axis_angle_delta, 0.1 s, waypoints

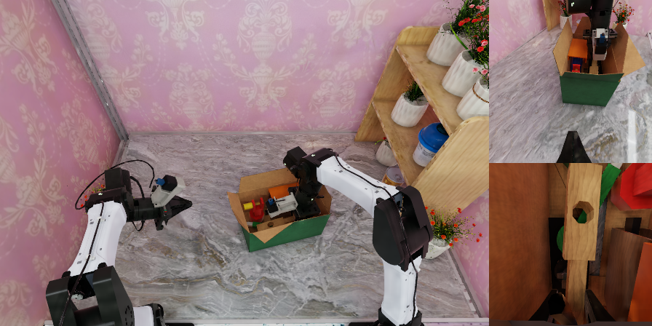R 312 -89 84, -13 14 -98, 97 24 -9, 28. L 288 225 204, 35 -84 -41, -92 -38 1, 0. Camera -117 69 891, 62 0 -78, 0 -100 0

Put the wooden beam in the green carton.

right position: 0.6 0.3 2.0; rotation: 0.23 -0.97 0.02 1.5; gripper: 2.7
left position: 0.0 0.0 0.0; rotation: -0.26 0.54 -0.80 0.4
